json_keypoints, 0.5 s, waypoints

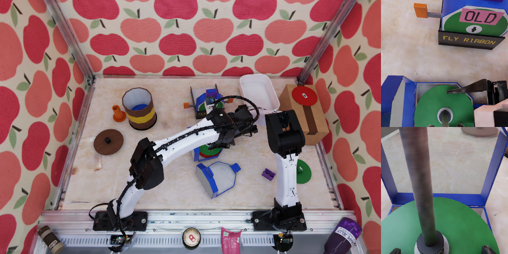R 337 -62 49, -25 92 -30, 96 26 1, 65. L 326 -40 196, 63 14 -76, 26 -96 4, 20. Camera -141 50 963, 51 -1 -86, 0 -100 1
{"right": {"points": [366.6, -172.9, 85.5, 295.4, -73.7, 49.1, 377.8, -51.1, 49.8]}, "left": {"points": [250.2, -57.5, 287.5, 330.9, -59.3, 196.5, 320.5, -21.2, 195.1]}}

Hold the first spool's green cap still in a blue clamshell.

{"right": {"points": [367.1, -176.4, 84.0, 296.2, -78.6, 43.6, 378.7, -55.9, 44.2]}, "left": {"points": [259.4, -62.4, 299.1, 337.2, -56.9, 207.4, 333.1, -37.3, 207.2]}}
